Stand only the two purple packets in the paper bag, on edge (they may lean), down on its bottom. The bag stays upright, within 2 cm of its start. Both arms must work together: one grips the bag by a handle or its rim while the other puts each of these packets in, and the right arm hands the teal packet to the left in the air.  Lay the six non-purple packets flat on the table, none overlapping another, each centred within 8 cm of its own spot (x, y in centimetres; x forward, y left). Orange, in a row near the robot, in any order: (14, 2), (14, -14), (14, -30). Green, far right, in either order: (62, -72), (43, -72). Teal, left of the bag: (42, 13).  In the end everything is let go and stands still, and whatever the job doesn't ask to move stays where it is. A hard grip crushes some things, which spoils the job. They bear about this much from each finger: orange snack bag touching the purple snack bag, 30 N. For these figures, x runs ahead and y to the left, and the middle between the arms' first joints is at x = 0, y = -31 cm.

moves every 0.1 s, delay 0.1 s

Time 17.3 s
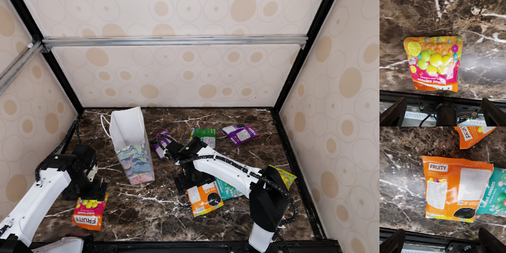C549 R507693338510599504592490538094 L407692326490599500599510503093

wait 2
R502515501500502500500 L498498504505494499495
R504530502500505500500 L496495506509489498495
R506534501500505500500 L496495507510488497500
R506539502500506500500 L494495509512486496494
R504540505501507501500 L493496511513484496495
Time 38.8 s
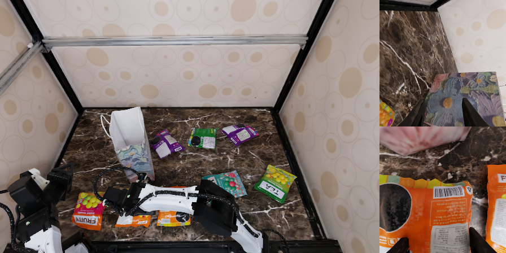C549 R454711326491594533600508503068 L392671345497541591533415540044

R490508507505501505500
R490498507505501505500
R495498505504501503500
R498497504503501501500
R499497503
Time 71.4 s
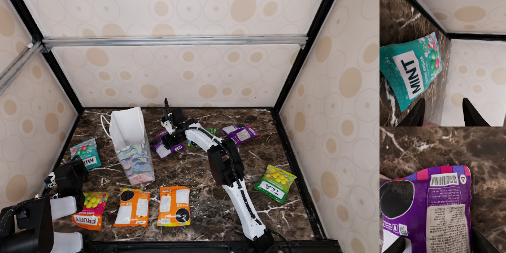C549 R475716408458586530575515564072 L380694370467531589488405529046

R498503501500499500492 L507510484489500497500
R499503500500499500492 L506511485488499496500
R499502501500499500495 L505507488490499497500
R499502500500499500495 L504505492491499497500
R500502500500500500506 L503503495492500497500
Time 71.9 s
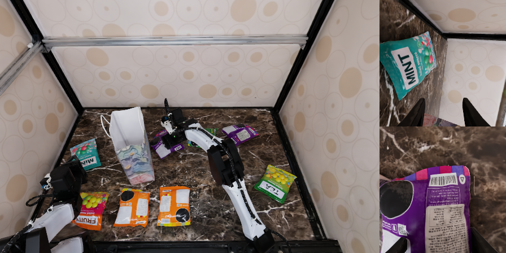C549 R474716409458586530575515564069 L382690365467533588487406531046

R500502500 L503500496494500498500
R500502500 L503498496495500498500
R501502500 L503497497495500498500
R501502500 L503497498495500498500
R501502499 L502500499496500498500
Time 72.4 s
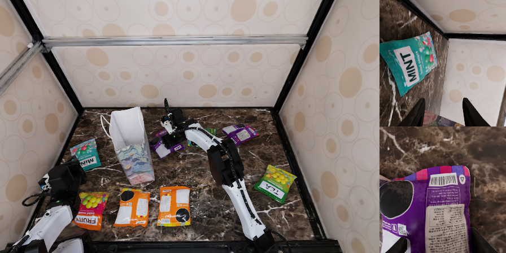C549 R474716409457585530575515565069 L382688364467535587487406533046

R501502499 L503503499496500498500
R501502499 L503504499496500498500
R501502499 L502504499496500498500
R501502499 L502503499497500498500
R501502499 L502502500
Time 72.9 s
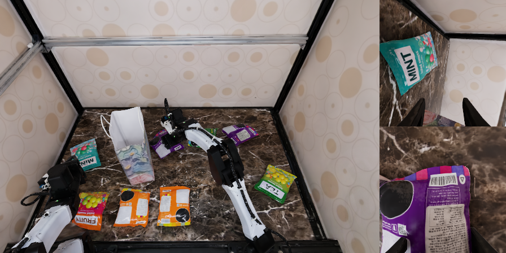C549 R474716409457585530575515565069 L382688364467537587486407535046

R501502499 L502501500
R501502499
R501502499
R501502499
R501502499
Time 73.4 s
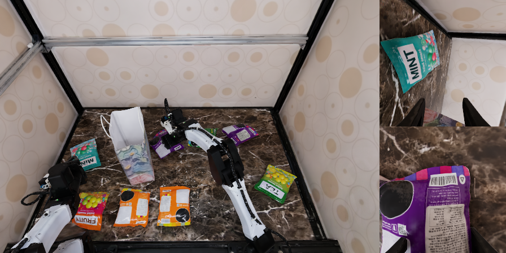C549 R474716409457585530575515565069 L383688364468539586485408536046

R501502499
R501501499
R505488499 L511494492499502502500
R510475500 L524489484498505503500
R512462500 L533487477497508504500
R511463500 L521498481494505503500
R511451503 L519507480490504503500
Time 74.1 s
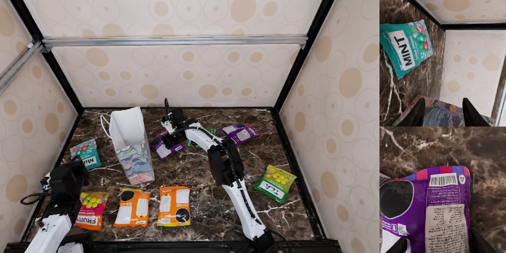C549 R476716408459587528576515564069 L391680360473533590490406532046

R509439507504498503500 L522507478489505504500
R507426508506498504500 L532504473489508505500
R503433508507498505500 L520501478493505504500
R504443502503501506500 L517503478492504505505
R506451496499504507500 L519507477490505505505
